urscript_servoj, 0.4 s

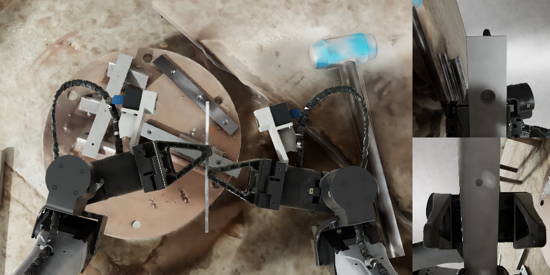R joints 12 79 25 60 -69 82, 259 -14 228, 16 99 4, 25 0 -97, 22. L joints -14 84 29 61 61 -82, 290 5 233, 25 -97 6, -24 -1 97, 66. Camera 87 0 1049, 27 0 -96, 0 -100 0
servoj([0.2156, 1.3863, 0.4442, 1.0481, -1.1968, 1.4237]) # right
rq_move(194) # right
servoj([-0.2518, 1.4582, 0.5061, 1.0638, 1.0590, -1.4298]) # left
rq_move(75) # left

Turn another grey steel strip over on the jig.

servoj([0.2156, 1.3876, 0.4441, 1.0471, -1.1950, 1.4237]) # right
rq_move(255) # right
servoj([-0.2520, 1.4612, 0.5044, 1.0849, 1.0581, -1.4400]) # left
rq_move(255) # left
